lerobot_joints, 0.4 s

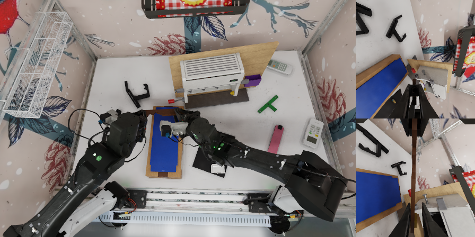R joints 56 94 51 28 15 -56, 309 74 189, 74 63 -26, 50 -24 83, 21. L joints -34 53 50 -33 -23 -94, 280 191 236, 83 -9 -54, 51 -27 82, 16. Camera 0 5 853, 39 8 -92, 3 -100 -8
{"right_j1.pos": 55.9, "right_j2.pos": 94.3, "right_j3.pos": 50.9, "right_j4.pos": 27.7, "right_j5.pos": 15.2, "right_j6.pos": -55.8, "right_grip.pos": 22, "left_j1.pos": -34.3, "left_j2.pos": 53.1, "left_j3.pos": 50.0, "left_j4.pos": -33.1, "left_j5.pos": -22.6, "left_j6.pos": -94.5, "left_grip.pos": 17}

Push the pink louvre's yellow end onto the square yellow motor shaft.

{"right_j1.pos": 56.0, "right_j2.pos": 93.6, "right_j3.pos": 50.5, "right_j4.pos": 27.3, "right_j5.pos": 15.3, "right_j6.pos": -55.8, "right_grip.pos": 27, "left_j1.pos": -34.3, "left_j2.pos": 52.9, "left_j3.pos": 50.1, "left_j4.pos": -33.1, "left_j5.pos": -22.6, "left_j6.pos": -94.5, "left_grip.pos": 10}
